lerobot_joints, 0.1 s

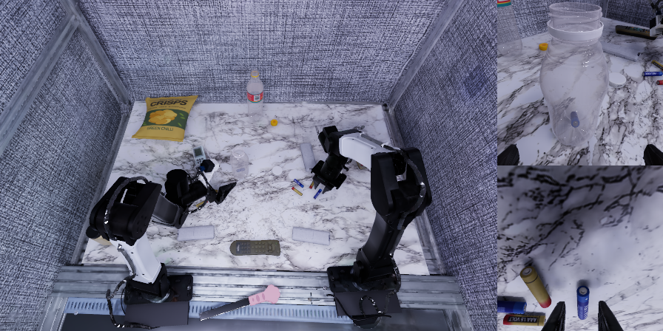R joints 8 110 70 -58 -10 50, 299 -235 28, -15 14 -98, -68 -74 0, 26. L joints -16 107 25 63 37 11, 343 104 73, 56 -78 -28, -81 -59 2, 92. Camera -100 20 882, 51 0 -86, -5 -100 -3
{"right_j1.pos": 8.0, "right_j2.pos": 109.6, "right_j3.pos": 69.9, "right_j4.pos": -58.0, "right_j5.pos": -10.1, "right_j6.pos": 49.7, "right_grip.pos": 28, "left_j1.pos": -15.7, "left_j2.pos": 107.3, "left_j3.pos": 24.7, "left_j4.pos": 62.9, "left_j5.pos": 36.8, "left_j6.pos": 11.3, "left_grip.pos": 99}

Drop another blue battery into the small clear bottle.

{"right_j1.pos": 8.1, "right_j2.pos": 109.4, "right_j3.pos": 70.0, "right_j4.pos": -57.7, "right_j5.pos": -10.0, "right_j6.pos": 49.7, "right_grip.pos": 27, "left_j1.pos": -18.0, "left_j2.pos": 115.4, "left_j3.pos": 28.6, "left_j4.pos": 73.2, "left_j5.pos": 34.9, "left_j6.pos": 7.8, "left_grip.pos": 100}
